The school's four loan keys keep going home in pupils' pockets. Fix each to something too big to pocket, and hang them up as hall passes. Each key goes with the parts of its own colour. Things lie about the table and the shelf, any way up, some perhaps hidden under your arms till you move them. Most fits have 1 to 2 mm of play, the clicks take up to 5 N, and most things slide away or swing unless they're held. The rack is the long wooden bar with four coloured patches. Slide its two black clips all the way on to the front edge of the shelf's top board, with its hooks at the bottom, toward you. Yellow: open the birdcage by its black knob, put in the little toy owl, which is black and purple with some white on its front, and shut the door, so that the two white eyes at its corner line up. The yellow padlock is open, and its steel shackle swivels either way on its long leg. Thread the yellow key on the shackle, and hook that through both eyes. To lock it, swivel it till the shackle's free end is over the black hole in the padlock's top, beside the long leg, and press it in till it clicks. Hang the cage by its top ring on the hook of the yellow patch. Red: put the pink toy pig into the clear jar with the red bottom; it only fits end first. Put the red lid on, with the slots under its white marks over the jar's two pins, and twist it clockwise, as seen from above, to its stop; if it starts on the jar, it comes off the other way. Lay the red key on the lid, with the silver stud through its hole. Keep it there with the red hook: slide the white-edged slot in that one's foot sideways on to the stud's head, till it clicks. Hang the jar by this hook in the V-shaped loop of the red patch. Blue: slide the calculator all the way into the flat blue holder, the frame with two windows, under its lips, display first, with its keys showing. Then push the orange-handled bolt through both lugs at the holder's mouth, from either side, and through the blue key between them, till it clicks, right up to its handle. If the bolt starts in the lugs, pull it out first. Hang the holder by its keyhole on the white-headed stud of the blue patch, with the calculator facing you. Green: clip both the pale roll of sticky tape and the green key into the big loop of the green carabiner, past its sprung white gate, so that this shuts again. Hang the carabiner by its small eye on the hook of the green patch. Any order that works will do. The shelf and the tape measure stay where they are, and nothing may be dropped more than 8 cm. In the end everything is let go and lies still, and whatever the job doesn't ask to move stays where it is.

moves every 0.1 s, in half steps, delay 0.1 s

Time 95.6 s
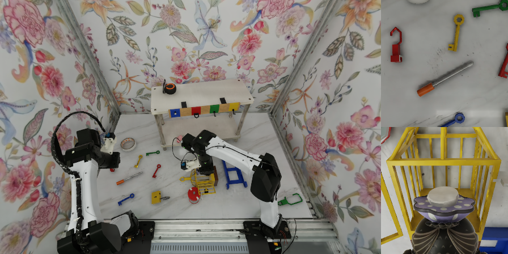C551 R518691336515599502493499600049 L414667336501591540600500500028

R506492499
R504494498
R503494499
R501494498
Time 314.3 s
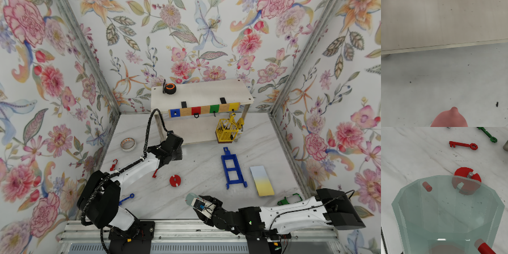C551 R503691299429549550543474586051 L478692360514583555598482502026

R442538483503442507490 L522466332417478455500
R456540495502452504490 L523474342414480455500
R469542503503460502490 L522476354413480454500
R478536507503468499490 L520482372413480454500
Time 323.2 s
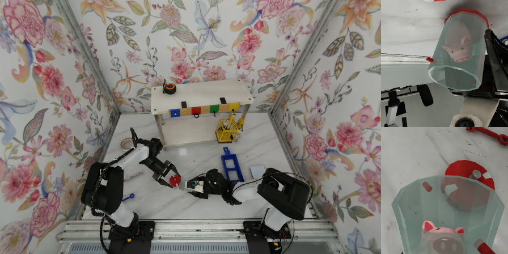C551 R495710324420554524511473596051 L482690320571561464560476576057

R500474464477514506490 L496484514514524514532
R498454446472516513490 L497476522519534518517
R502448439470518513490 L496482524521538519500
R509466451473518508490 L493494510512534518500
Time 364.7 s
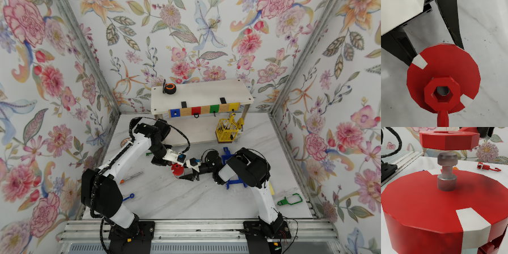C551 R483698337401507485485496599051 L474681340529595493467504406007

hold
L502502501503500499493
L502504504
L501508503
L502506501
L502508501
L502506501
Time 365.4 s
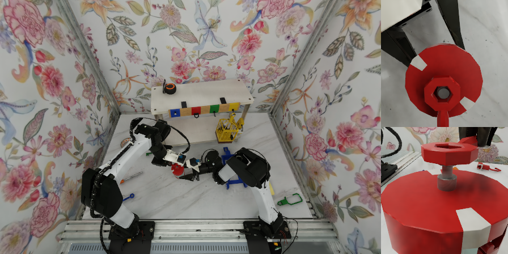C551 R483698337401507485485496599051 L474682340529595494467504406007

L502506501
L502506501500500500493
hold
hold
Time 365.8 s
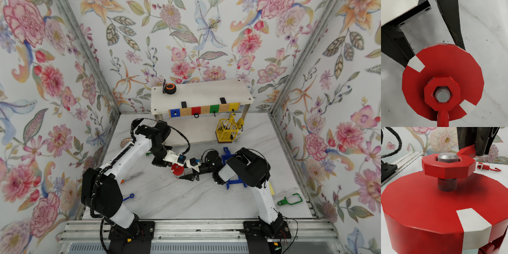C551 R483698337401507485485496599051 L474684340529595493467504406007

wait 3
L502502501
L502504501
L502508501
L501510498
L501512498
L499512497
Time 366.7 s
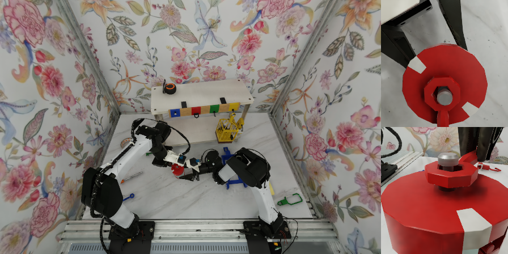C551 R483698337401507485485496599051 L474685340529595494467504406007

L498508499
L500504500
hold
hold
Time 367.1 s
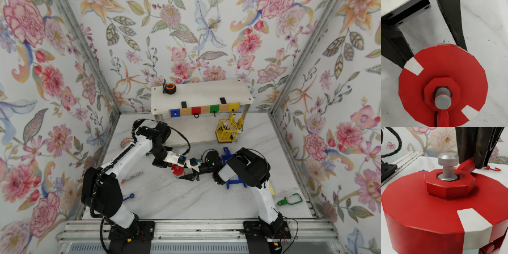C551 R483699337401507485485496599051 L474686340529595494467504406007

L496500488496500502514
L492502476491500503514
L500474493494494494540
L508446513501486484540
L516444513502478475540
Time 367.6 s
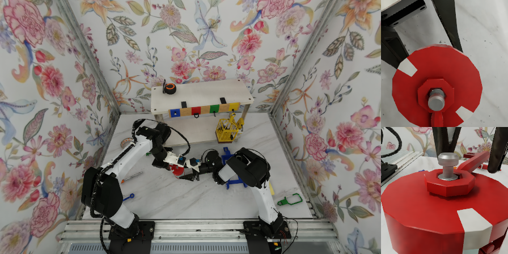C551 R483699337401507485485496599051 L474685339530595492468502405043

L515452510503470471528
L514470493498468470516
L513480484496468471505
L512484489497474476500
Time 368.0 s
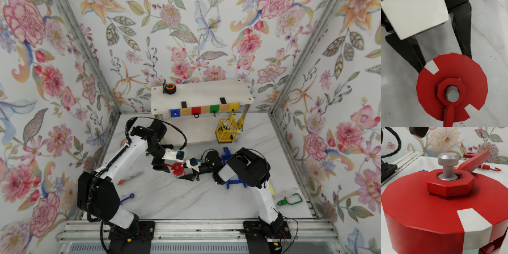C551 R483699337401507485485496599051 L476681340542591496480504402081

L512486493497476476500
L513488494499476476500
L511488491498476477500
L509484497501482481500
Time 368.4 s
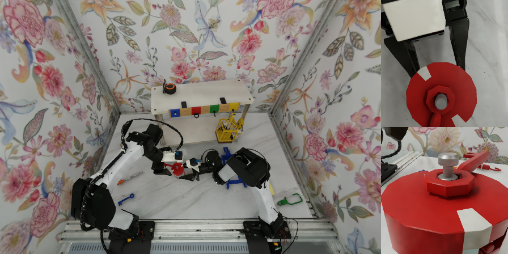C551 R483699337401507485485496599051 L476682337550586497492502400081

L508480506503488488500
L506484509504492491500
L504486505503494495500
L502488504503496495500
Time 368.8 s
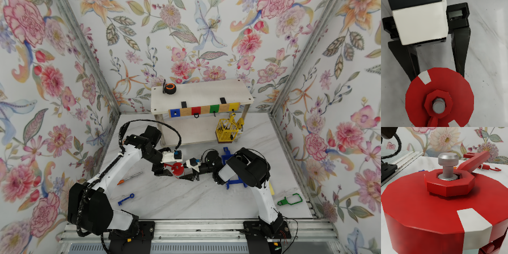C551 R483699337401507485485496599051 L477681336555584499497502400081

L502488504503496495500
L501488503
L502492501
hold
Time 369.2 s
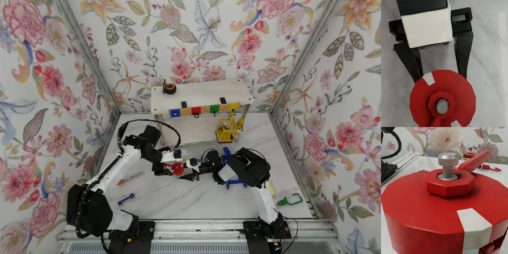C551 R483699337401507485485496599051 L478680337556583501498503400081

hold
hold
hold
L508512503
L516522506503500499500
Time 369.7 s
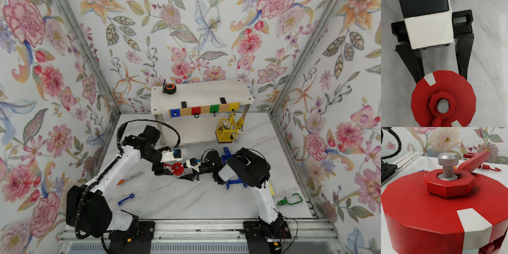C551 R483699337401507485485496599051 L478680337557582502499503400081

L521526509
L518520509
L515514510
L513518506
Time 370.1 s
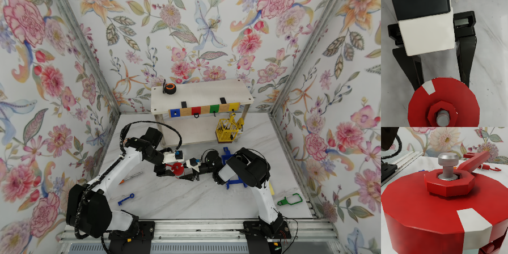C551 R483699337401507485485496599051 L480682337557582503499504400081

L512524501
L512524501498502503500
L511522505
L511522505
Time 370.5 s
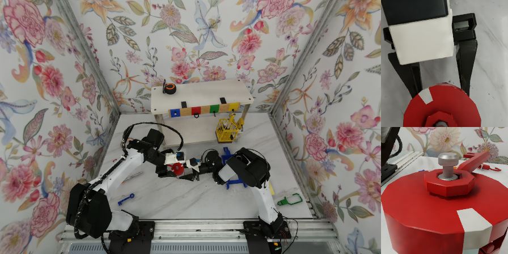C551 R483699337401507485485496599051 L481685337558581503499504400081

L508520503
L505518503
L501512506
L501512506
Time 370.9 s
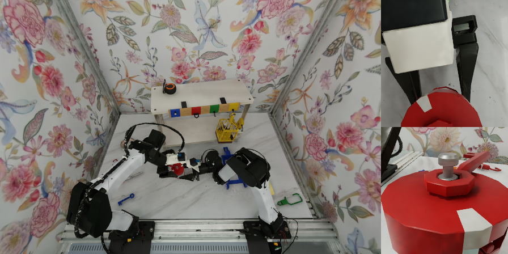C551 R483699337401507485485496599051 L482686337558581503499504400081

L501512503
L501512503
L501510503
L498508503
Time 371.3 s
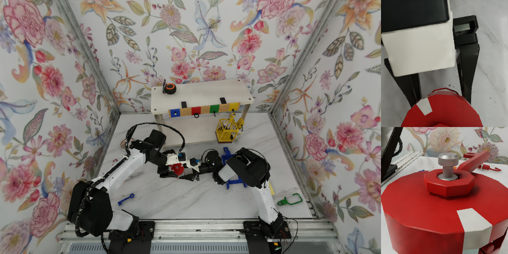C551 R483699337401507485485496599051 L483687337558581502499503400081

L498504503
hold
hold
hold
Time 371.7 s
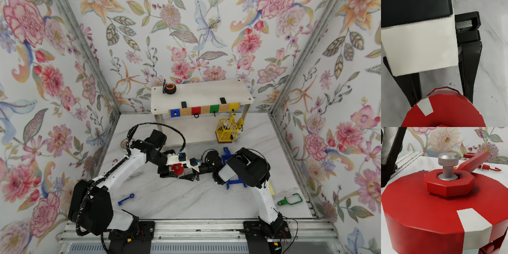C551 R483699337401507485485496599051 L482687337557582502499503400081

L500500500500500500460
L500498500500500500460
L500498500500500500460
L500498500500500500460
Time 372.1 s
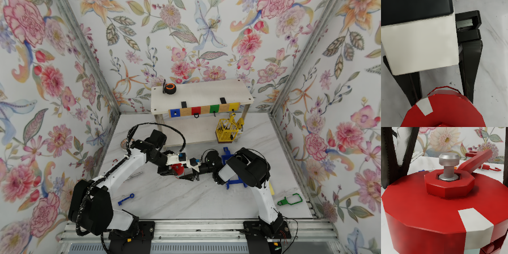C551 R483699337401507485485496599051 L482687337557582502499503400061

L500498500500500500460
L500498500500500500460
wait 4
L498504492502510501490
L497508486502518501490
L496510481501522503490
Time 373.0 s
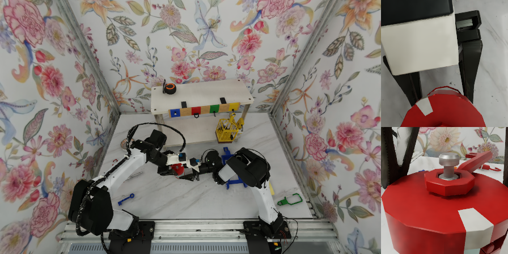C551 R483699337401507485485497599051 L482687337557582502498504400061

L495510482501530503490
L495508482498538503490
L494508487498544503490
L496508488498546503490
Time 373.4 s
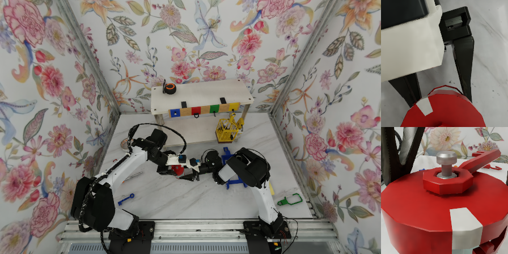C551 R483699337401508485485497599051 L482688337555583497486506401061

L496506488499546502490
L497506491499546502490
L496506492499544502490
R499496497 L499504494500544500490
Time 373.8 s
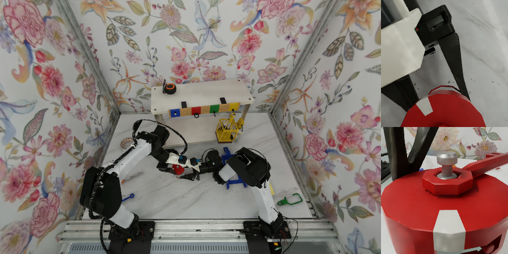C551 R484699338401508486486497599051 L483688338553584487466507406061

R499496497 L498504492498534499490
R499496497 L497504491498522499490
R499496497 L496504492499512497490
R499496497 L496504492498508499490
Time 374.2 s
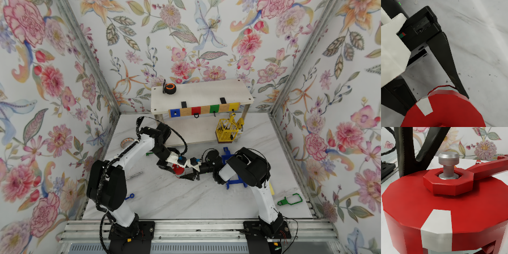C551 R484699338401508486486497599051 L483688339550584481454507411061

R499498497 L496506492498508499490
R499498497 L497506491498508499490
R499498497 L496506492497508501490
R501498496 L496506492497506501490
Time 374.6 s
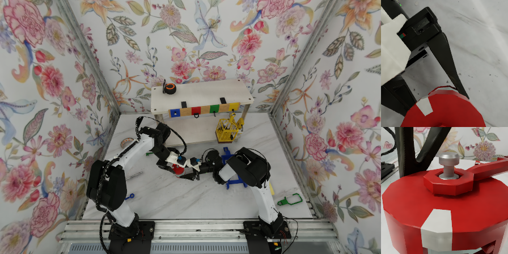C551 R483699339401508487487497599051 L483688339551584481454507412061

R501498496 L498506492497506501490
R501498496 L498504492
R501498496 L497504491
R501496496 L497504491
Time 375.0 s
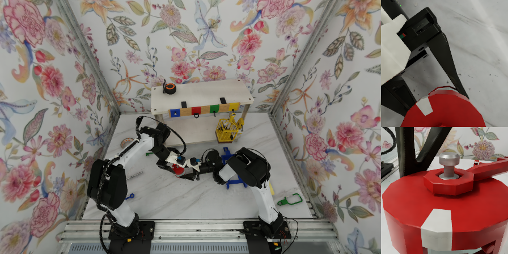C551 R483699339401508487487497599051 L483688339551583480453507412061

R501498496 L498504492499504502519
R501496496 L498504492499504502519
R501498496 L497504493499502502517
R499508502 L499498502499492502500
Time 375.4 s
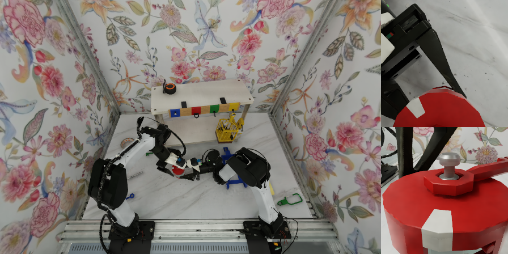C551 R483697337401505485484494599051 L483689337549584477448507415078

R500514507494506494490 L502492508500488500500
R499514509494506494490 L503492509501488498500
R499514509494506494490 L500492500497492501500
R499514509494506494490 L496492492496496499500
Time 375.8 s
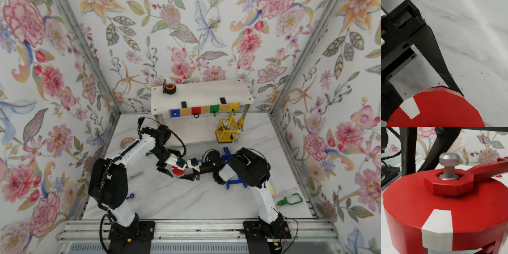C551 R483697337401505484483494598051 L482690337548584476448505415079

R500512507496506495490 L487472501498496499500
R499506504 L479452510
R501504503 L473434523505496496500
R502502504 L471424529508496496500
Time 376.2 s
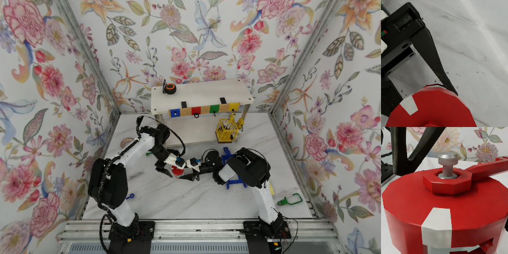C551 R483698338401507486485497599051 L481687337548584475450503413079

L479446517505500496500
L491468503
L497484498
L500488500
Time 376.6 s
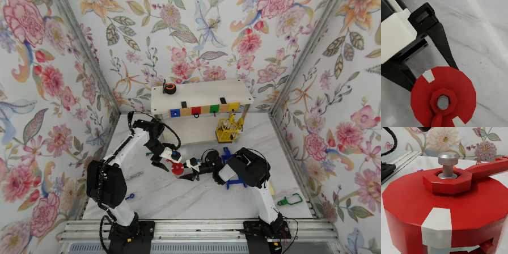C551 R483699338401507486486497599051 L477680340549584478452506413079

L501490503
L501490506
L503490507
L501492506
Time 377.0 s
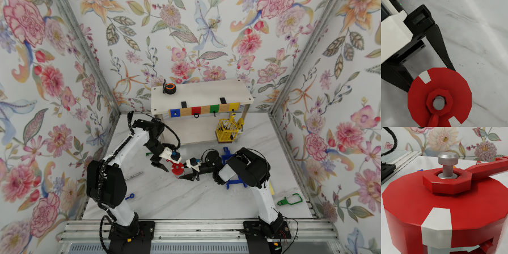C551 R483699338401507486486497599051 L477680339549584478451506413079

L501496503
hold
hold
hold
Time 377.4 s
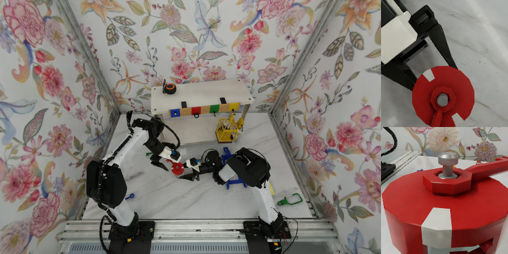C551 R483699338401507486486497599051 L477679340550584478451507413079

hold
L473496497494480508500
L445492492491460518500
L421488486489444524500
L408484475489438531500
L393478470490430534500
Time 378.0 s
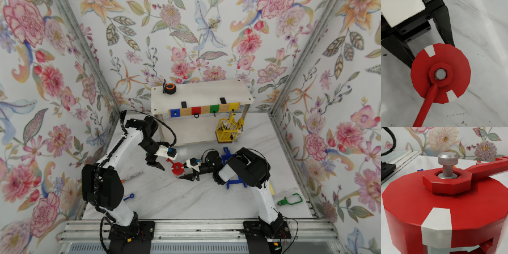C551 R483699338401507486486497599051 L470677340549586484467502406079

L378478470490422537500
L367480472490416537500
L365480475492414538500
L367488486492412538463
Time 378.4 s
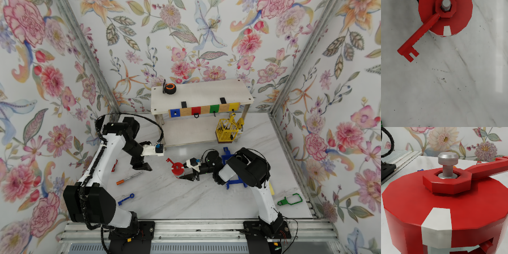C551 R483699338401507486486497599051 L452672338540592500505498400079

L365496497492410538463
L364510513492408538480
L364520525492408538500
L368538540490410537500
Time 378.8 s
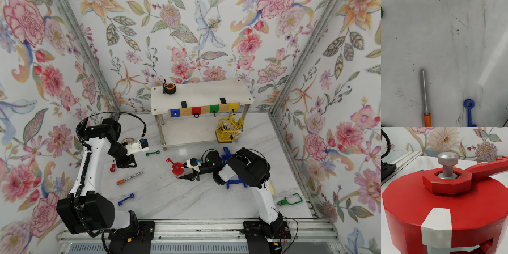C551 R483699338401507486486497599051 L432671337523597509548496413042

L370556551487410534500
L374572560482414534500
L378580561481416533500
L385578561482422531500
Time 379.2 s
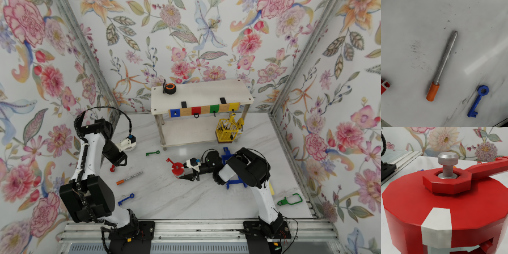C551 R483699338401507486486497599051 L414681342509600502580494441042

L388574560483426532500
L401562555487436530500
L413552548488444528500
L423544540491452528500
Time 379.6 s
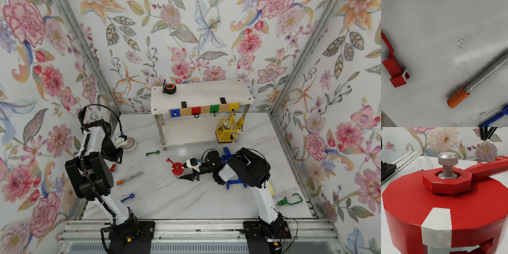C551 R483699338401507486486497599051 L401694350501599490596496471042

L428538536491456525500
L429540535492458523500
L429540535490460522500
L448528521491472521500
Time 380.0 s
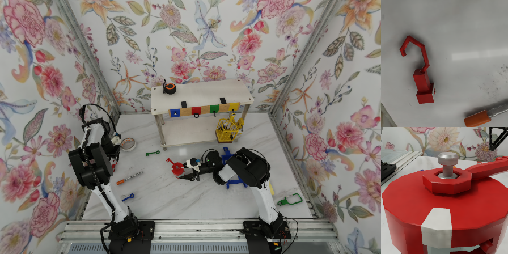C551 R483699338401507486486497599051 L392701356498599484600501491042

L467512507493482517500
L482498495496490514500
L485492497498494513500
L485492497498496513500
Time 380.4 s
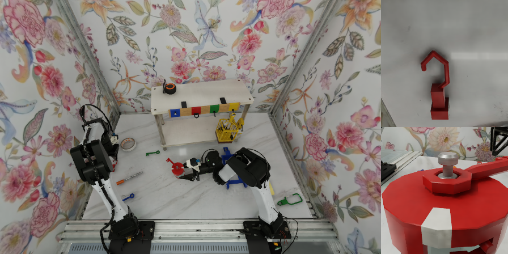C551 R483699338401507486486497599051 L388705358497598482600503500042

L485492497497496512500
L488494497498498511500
L491494499500498507500
L496496499
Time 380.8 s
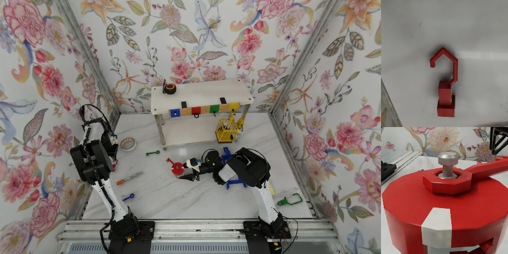C551 R483699338401507486486497599051 L387704358493598480600507501042

hold
hold
hold
hold
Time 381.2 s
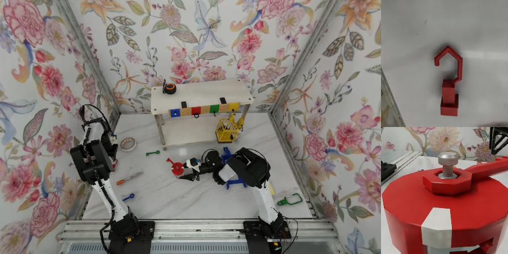C551 R483699338401507486486497599051 L386704357492598480600509502042

L500522500503498499500
L499540497506496499500
L501554496506496499500
L501540498506496499500
L496530502507498500500
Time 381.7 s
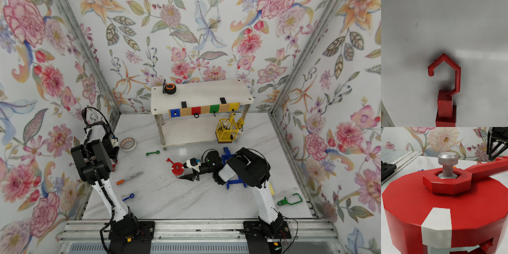C551 R483699338401507486486497599051 L387710356492597479600509502042

L497528501506498499500
L500532493
L501528491
L500526493
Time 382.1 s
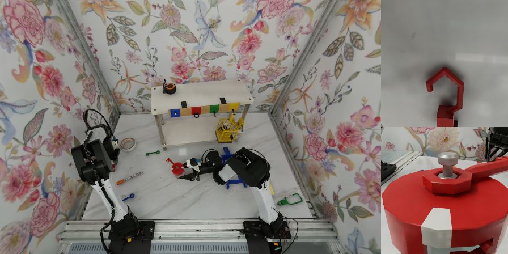C551 R483699338401507486486497599051 L386714356492598481600509503042

L500524493
L501524491499500497500
L501524491
L503520492
